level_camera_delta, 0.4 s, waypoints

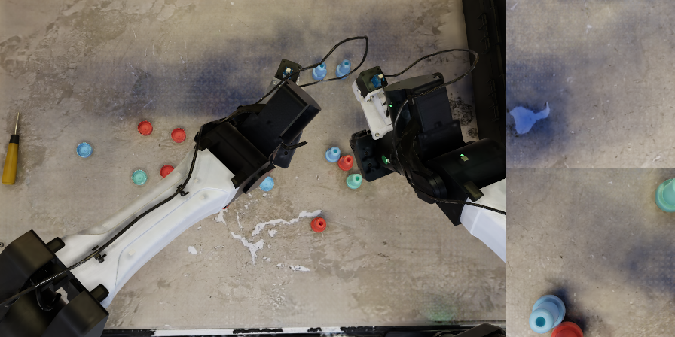R 187 657 187, -16 90 40, 93 0 37, 40. L 35 683 219, 18 86 48, 92 1 -38, 25. Camera 752, 1 98 21, 100 -1 0

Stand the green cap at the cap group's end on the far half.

R517506428507494503501 L538494609501526499490
